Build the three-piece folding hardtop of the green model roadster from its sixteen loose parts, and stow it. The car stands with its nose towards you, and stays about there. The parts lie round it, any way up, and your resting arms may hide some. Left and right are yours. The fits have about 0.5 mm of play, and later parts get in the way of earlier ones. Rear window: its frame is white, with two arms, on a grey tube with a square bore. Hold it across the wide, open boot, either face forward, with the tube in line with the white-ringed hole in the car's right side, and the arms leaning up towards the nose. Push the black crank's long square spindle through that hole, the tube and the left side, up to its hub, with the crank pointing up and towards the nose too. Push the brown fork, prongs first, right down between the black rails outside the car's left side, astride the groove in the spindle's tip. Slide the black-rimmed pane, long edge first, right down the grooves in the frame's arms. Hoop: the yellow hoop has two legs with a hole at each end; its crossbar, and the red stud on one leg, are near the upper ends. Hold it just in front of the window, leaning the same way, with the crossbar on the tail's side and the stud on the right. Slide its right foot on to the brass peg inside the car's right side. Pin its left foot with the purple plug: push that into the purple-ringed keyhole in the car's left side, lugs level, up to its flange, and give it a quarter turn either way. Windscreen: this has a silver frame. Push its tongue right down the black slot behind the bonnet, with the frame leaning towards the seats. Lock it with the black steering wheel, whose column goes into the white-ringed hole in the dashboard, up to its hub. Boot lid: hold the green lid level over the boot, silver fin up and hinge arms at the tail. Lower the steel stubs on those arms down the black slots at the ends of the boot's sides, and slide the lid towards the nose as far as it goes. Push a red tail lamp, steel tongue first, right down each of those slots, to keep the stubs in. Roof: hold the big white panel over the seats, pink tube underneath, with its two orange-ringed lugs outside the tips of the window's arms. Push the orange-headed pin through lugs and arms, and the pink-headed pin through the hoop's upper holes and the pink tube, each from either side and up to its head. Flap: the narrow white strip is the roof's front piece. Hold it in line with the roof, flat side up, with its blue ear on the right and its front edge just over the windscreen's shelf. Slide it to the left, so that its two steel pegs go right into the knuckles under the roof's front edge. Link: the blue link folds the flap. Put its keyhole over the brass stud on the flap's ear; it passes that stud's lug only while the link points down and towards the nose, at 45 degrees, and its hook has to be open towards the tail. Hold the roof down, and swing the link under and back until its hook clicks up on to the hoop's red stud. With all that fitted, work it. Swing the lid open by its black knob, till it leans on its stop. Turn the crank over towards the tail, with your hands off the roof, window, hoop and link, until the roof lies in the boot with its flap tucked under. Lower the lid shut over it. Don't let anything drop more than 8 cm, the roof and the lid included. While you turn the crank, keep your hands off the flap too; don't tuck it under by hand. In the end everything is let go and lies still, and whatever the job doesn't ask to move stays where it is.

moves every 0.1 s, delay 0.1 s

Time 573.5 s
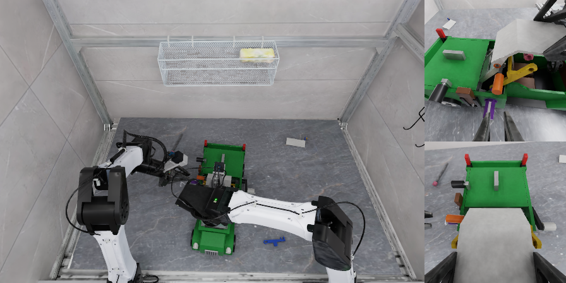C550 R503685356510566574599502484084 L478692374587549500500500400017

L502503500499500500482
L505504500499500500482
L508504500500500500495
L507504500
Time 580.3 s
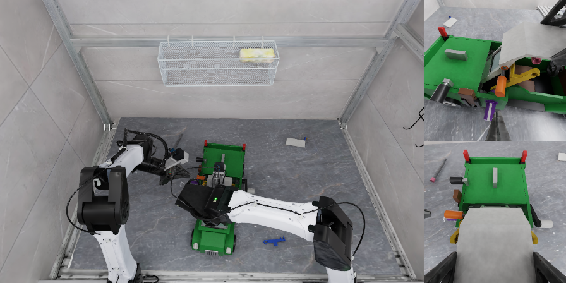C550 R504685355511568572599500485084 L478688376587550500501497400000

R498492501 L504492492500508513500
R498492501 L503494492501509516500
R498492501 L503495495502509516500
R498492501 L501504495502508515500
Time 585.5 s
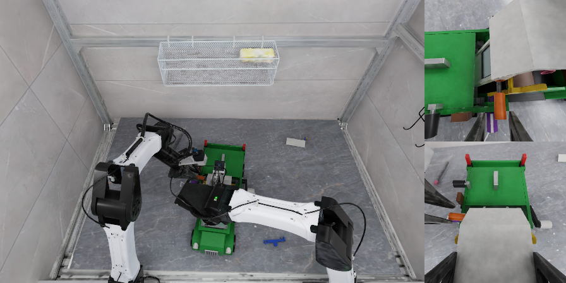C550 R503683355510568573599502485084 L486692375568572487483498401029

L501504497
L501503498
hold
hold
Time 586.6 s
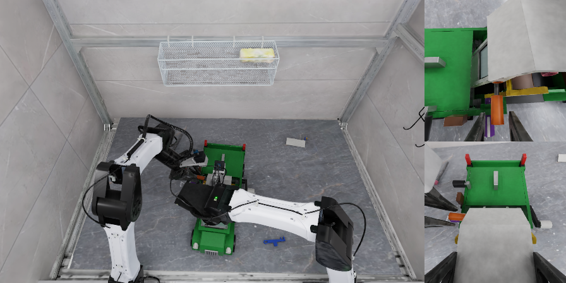C550 R503683355510568573599502485084 L487693374568572486483496401029

L499497500
L499497500
L499497500
L499497500
L499497500
L499497500
L499497500
L499498500
L499498500
L499498500
L500498500
L499498500
L499498500
L499498500
L500498500
L500498500
L499498500
L499498500
L500498500
L500498500
L499498500
L499498500
L499497500501499501500
L499497500
L499497501
L499496501
L500496501
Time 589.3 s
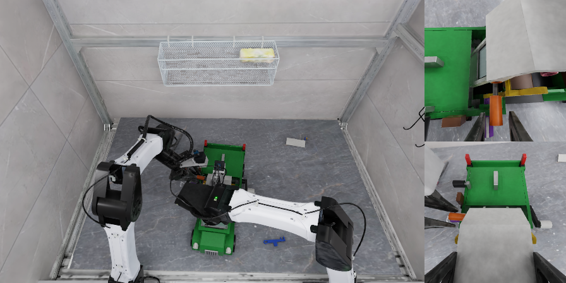C550 R504683355510568573599502485084 L486694373568572486483496401029

L500496501
L500496501
L500496501
L500496501
L500496501
L500496501
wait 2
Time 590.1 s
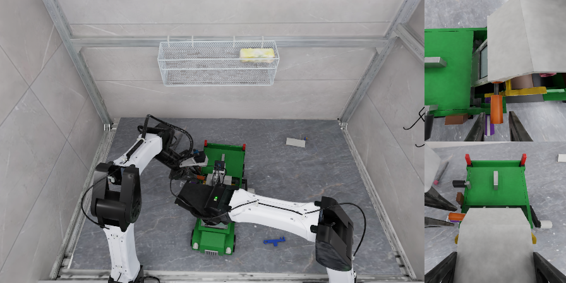C550 R504683355510568573599502485084 L486693374568572487484497401029

hold
hold
L500500500500500501470
L500500500500500501470
L500500500500501500488
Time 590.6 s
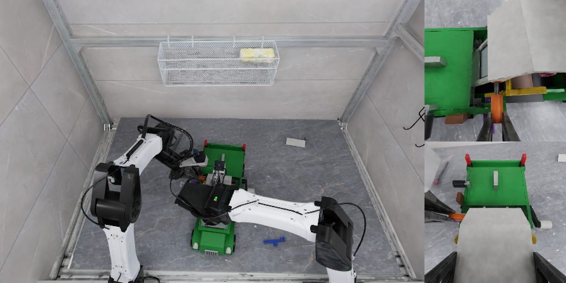C550 R504683355510568573599502485084 L486693374568573487484497401012

L500500500500501500488
L500499500500501500488
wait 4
L498499501
L495500501
L492500502500500500490
L492501502
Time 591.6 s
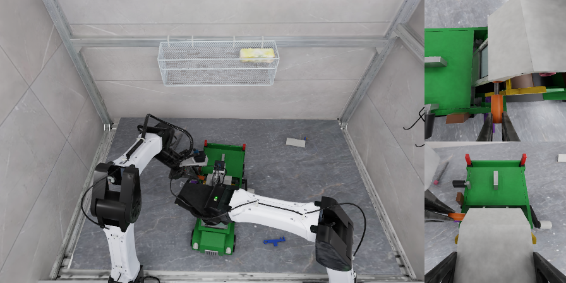C550 R504683355510568573599502485084 L486693374567573487484497401012

L491501501
L488501501
L486501502
L484501502
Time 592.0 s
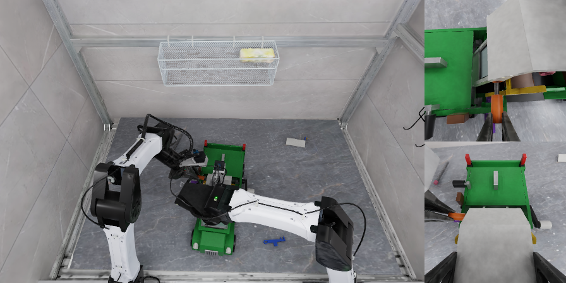C550 R504683355510568573599502485084 L486692374567573487483499402012

L481501502
L479501501497498501490
L500500500500500500490
hold
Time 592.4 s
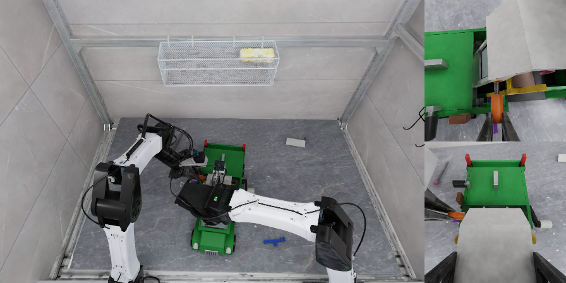C550 R504683355510568573599502485084 L486692374568573487481501402012

hold
L497500501
L498500501
L500500500500500500490
L501500500
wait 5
L499502499500497499490
L499505498500495497490
L499507498500494496490
L498506499500495497490
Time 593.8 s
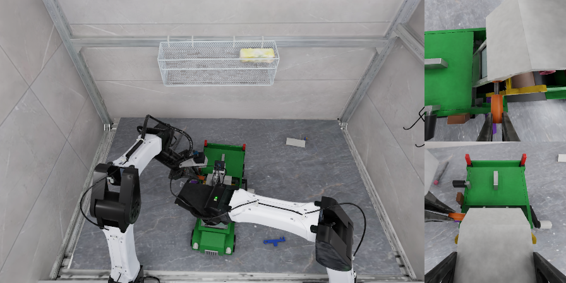C550 R504683355510568573599502485084 L486693374568572490484502401012

L497506500499496499490
L495507501498497500490
L493508502498497501490
L492508502498497501490
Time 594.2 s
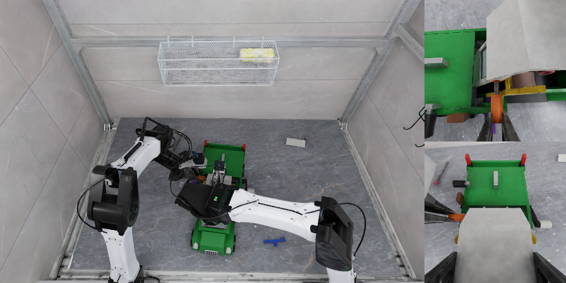C550 R504683355510568573599502485084 L486693374569572491485502401012

L491508502498497501490
L490508502498497501490
L488507502498497501490
L486507502498497500490
L484506502498498500490
L482506502498498499490
L480506502497497499490
L500500500500500500490
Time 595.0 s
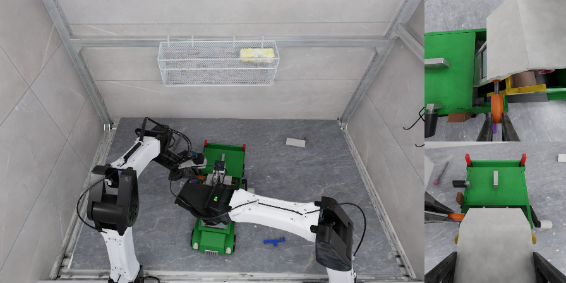C550 R504683355510568573599502485084 L486693374570571492484504401012

L500500500
hold
L498501501
L498500501
L500500500500500500490
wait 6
L500501500
L501502500
L501502500
L501502500
L501502500
L501502500
L501502500
L500502500
L500502500
L500502500
L500502500
L500502500
L500502500
hold
hold
hold
hold
hold
L498502501500500501490
L495503502500499502490
L494503502
L495502501
L495502501
L494503501
L492503501
L491502502
L489502502
L487502503501499502490
L486502503
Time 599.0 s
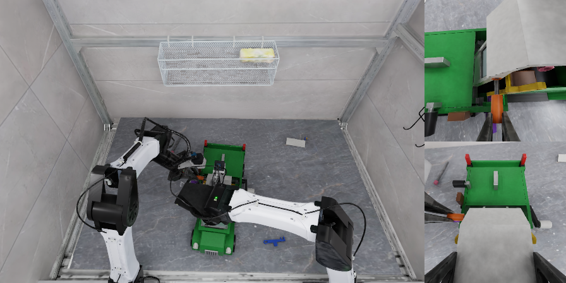C550 R504683355510568573599502485084 L485693374570571492484504401012

L486502503
L485502502500498502490
L485502503
L484502503
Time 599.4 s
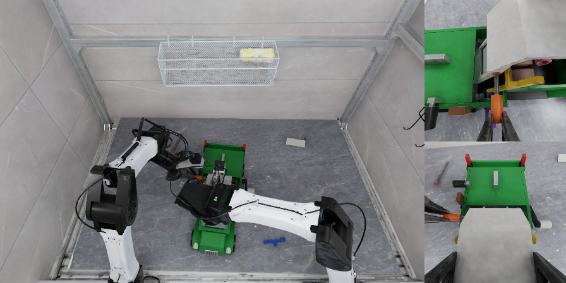C550 R504683355510568573599502485084 L484693374570571492485503401012

L483502503
L481502503501498502490
L479501503
L477502503
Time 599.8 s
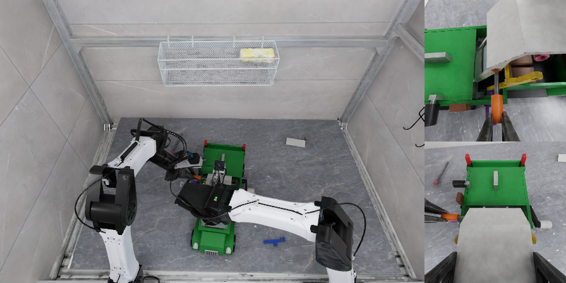C550 R504683355510568573599502485084 L482693374571570492485504401012

L477502503500498502490
L478502503499498503490
L478502503499498503490
L478502503499498503490
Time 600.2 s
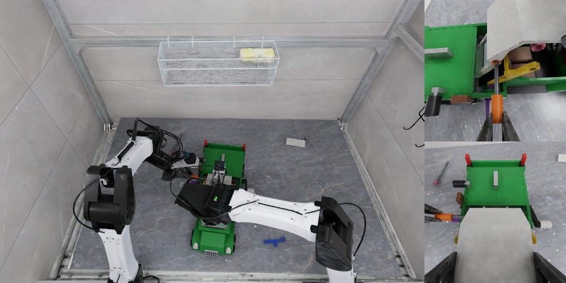C550 R504683355510568573599502485084 L480693375571570493485505401012

L480502503499498503490
L480502503499499503490
L483502503500500504490
L486503503501501504490
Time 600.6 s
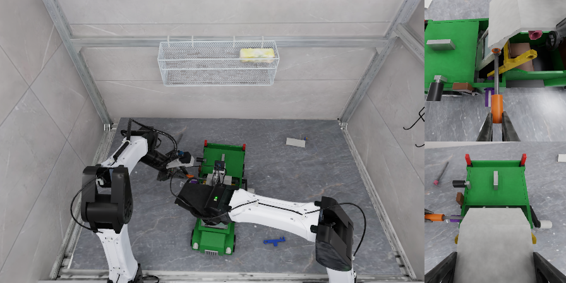C550 R504683355510568573599502485084 L475692375572570494488504401012

L486503503500501503490
L485503503500501503490
L486504503500501503490
L487504503
